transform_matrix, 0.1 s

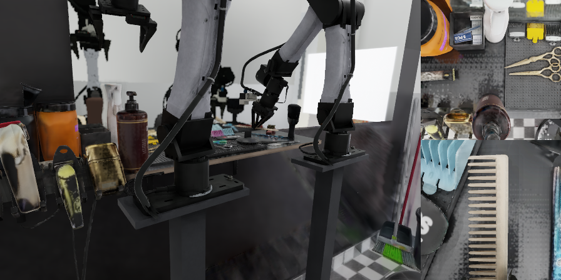R 343 -254 53, 39 15 -91, 34 -94 -1, 26. L 281 258 301, 48 -2 -88, -3 -100 0, 92. Camera -388 451 220, 81 -55 -22, -56 -83 1
right matrix: 0.858 0.335 0.389 0.343 0.300 -0.942 0.151 -0.254 0.417 -0.013 -0.909 0.053; gripper: 0.026
left matrix: 0.878 -0.028 0.479 0.281 -0.024 -1.000 -0.016 0.258 0.479 0.002 -0.878 0.301; gripper: 0.092

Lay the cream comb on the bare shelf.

right matrix: 0.863 0.319 0.392 0.343 0.285 -0.948 0.143 -0.260 0.417 -0.011 -0.909 0.052; gripper: 0.020
left matrix: 0.877 -0.029 0.479 0.281 -0.024 -1.000 -0.017 0.258 0.479 0.003 -0.878 0.301
